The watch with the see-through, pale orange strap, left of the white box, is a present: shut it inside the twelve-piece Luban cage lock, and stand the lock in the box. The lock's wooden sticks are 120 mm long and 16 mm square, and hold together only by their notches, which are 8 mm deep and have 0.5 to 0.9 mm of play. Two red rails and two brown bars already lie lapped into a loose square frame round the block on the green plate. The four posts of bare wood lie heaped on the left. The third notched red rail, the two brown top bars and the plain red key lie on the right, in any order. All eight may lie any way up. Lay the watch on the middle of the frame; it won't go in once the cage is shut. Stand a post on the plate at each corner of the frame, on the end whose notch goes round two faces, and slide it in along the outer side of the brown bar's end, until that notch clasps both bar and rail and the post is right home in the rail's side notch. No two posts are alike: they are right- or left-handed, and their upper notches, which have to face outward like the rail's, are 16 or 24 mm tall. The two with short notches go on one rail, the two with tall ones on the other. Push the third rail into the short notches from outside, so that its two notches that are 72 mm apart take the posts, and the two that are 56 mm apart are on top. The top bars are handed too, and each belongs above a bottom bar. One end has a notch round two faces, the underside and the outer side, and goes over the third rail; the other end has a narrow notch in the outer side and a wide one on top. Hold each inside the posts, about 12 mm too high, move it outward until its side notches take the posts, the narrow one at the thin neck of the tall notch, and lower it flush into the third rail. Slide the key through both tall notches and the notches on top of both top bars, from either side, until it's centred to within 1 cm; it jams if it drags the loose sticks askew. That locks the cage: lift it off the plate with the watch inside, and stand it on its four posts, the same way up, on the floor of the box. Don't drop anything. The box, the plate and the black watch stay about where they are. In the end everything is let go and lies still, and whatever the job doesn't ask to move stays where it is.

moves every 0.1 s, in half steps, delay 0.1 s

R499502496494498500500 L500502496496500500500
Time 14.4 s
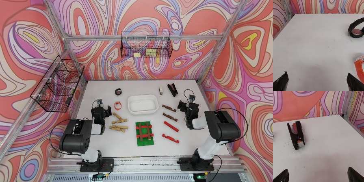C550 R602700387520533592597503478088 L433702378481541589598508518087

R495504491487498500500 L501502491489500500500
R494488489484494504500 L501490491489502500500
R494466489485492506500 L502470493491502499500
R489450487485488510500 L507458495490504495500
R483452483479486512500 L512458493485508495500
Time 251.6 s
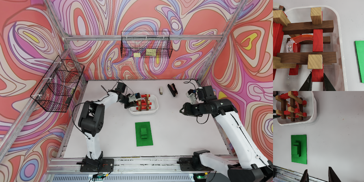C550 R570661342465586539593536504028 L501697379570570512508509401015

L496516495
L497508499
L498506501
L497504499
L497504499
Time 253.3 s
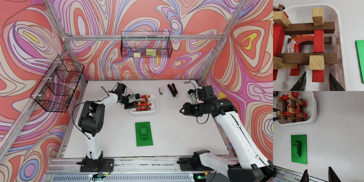C550 R570661342465586539593536504028 L501698379571570512508509401034

L499502496
L493496492496502501500
L484490487
L475480486
L469468486
L468454484501504502500
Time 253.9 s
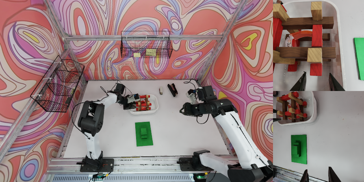C550 R570661342465586539593536504028 L498699378570571510509505401034

L468442482501504502500
L474418486504506500500
L478400491508506499500
L480394497512504498500
L482396496514504497500
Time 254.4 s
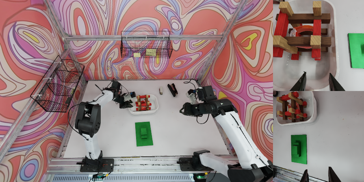C550 R570661342465586539593536504028 L492692377569572509510503401034

L487424494510504498500
L495448491507504497500
L500466489504504499500
L501470491506504500500
L500470494506504500500
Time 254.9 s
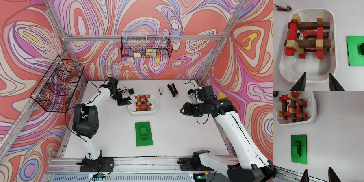C550 R570661342465586539593536504028 L490685377570571511510505401034

L500468496508504499500
L501470497508502499500
L502474499506502500500
L502486499
hold
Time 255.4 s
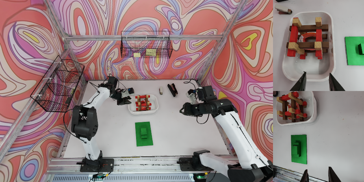C550 R570661342465586539593536504028 L490681377570570512509508401034

L501506497
L502506499
L502506499
L500506500
L500506500
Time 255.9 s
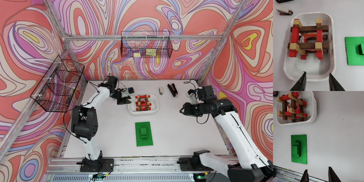C550 R570661342465586539593536504028 L490680377570570512508509401034

L500506500
L500506500
L500506500
L498506501
L500506500
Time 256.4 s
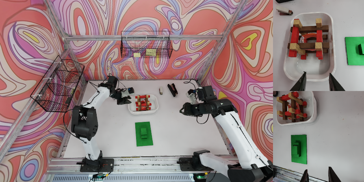C550 R570661342465586539593536504028 L490680377570570512508509401034

L500504500
L500504500
L498504501
L498504501
L500504500
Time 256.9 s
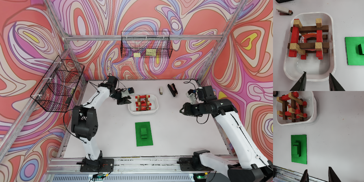C550 R570661342465586539593536504028 L490680377570570512508509401034

L500504500
L500504500
L500504500
L500504500
done
